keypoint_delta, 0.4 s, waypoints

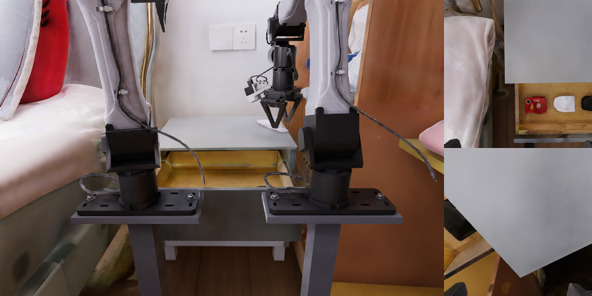R 160 201 741, -1 100 -1, 59 1 80, 77. L -180 -44 686, 3 88 47, 100 0 -6, 92. Camera 594, -1 35 94, 100 3 0

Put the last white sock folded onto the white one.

R516499640463501543538501458 L500500500505501500496501501
